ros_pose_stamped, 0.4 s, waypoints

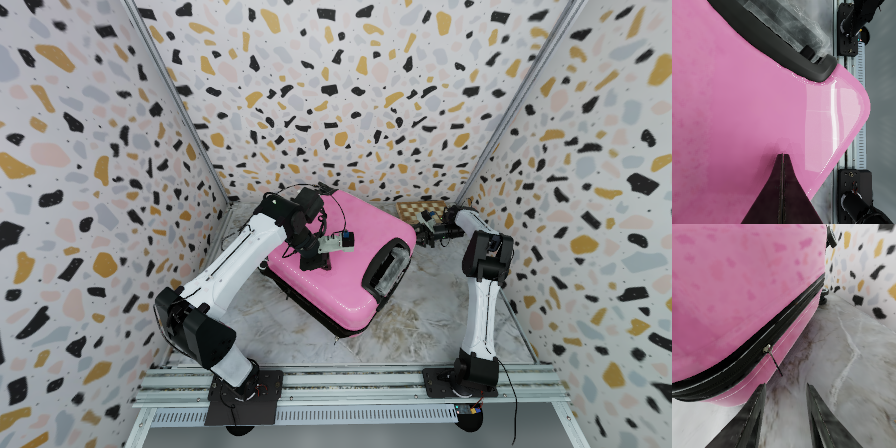R 478 -247 88, 9 94 -32, 98 -13 -13, 42. L 254 74 248, -7 -47 -88, -99 -4 10, 0. Camera -58 63 802, 64 -2 -77, -1 -100 1
right_pose: {position: {x: 0.4777, y: -0.2471, z: 0.0878}, orientation: {x: -0.636, y: -0.506, z: -0.404, w: 0.420}}
right_gripper: {position: 0.0416}
left_pose: {position: {x: 0.2538, y: 0.0743, z: 0.2479}, orientation: {x: 0.706, y: -0.664, z: 0.141, w: 0.202}}
left_gripper: {position: 0.0000}

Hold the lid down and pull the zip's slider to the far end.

right_pose: {position: {x: 0.4757, y: -0.2318, z: 0.0864}, orientation: {x: -0.632, y: -0.506, z: -0.404, w: 0.426}}
right_gripper: {position: 0.0419}
left_pose: {position: {x: 0.2621, y: 0.0794, z: 0.2120}, orientation: {x: 0.704, y: -0.691, z: 0.091, w: 0.139}}
